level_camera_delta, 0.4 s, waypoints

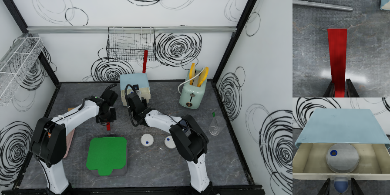R -51 758 604, -12 48 87, 99 0 14, 30. L -208 812 502, -6 96 29, 98 0 19, 18. Camera 895, 1 77 63, 100 -1 0

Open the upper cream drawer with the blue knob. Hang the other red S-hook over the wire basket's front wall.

R507500451498500500470 L519419518529505507482
